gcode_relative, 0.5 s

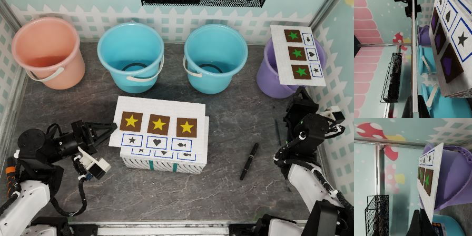R 399 -410 216, 96 -28 -6, -9 -9 -99, 0. L 270 144 220, 42 -91 1, 2 0 -100, 3. Camera 3 -1 873, 42 -4 -91, -1 -100 5

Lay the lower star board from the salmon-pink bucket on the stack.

T1 G91 G1 X-0.8 Y-14.8 Z-2.5 A3.1 B-0.8 C-0.7 S0.0
T2 G91 G1 X-0.1 Y-0.4 Z-0.1 A0.0 B0.0 C0.0 S0.0
